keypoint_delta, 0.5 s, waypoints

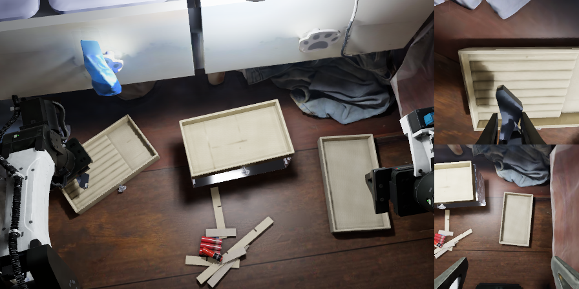R 293 644 170, -9 88 48, 99 1 17, 94. L -315 891 243, -3 100 9, 79 -4 61, 24. Camera 967, 0 95 32, 100 0 0

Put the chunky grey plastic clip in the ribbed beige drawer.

R500500500 L496534504493500491506499502
